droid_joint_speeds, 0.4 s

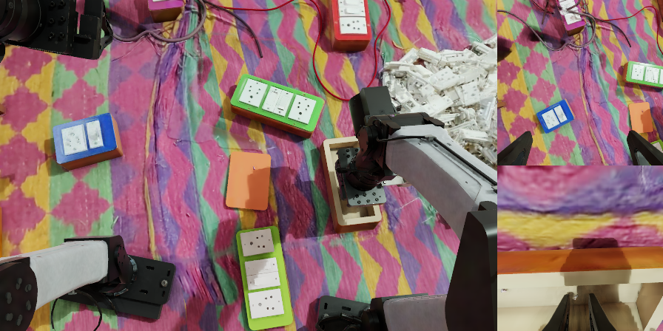R joints 16 92 49 -48 -3 89, 231 -154 23, -4 4 -100, -96 -29 2, 21. L joints 13 77 99 -83 6 11, 278 276 323, 50 1 -87, 0 -100 -1, 95. Camera 12 -6 704, 32 6 -94, 19 -98 0

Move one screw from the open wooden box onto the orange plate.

[0.00, 0.00, 0.00, 0.00, 0.00, 0.00, 0.79, 0.00, 0.00, 0.00, 0.00, 0.00, 0.00, 0.00]
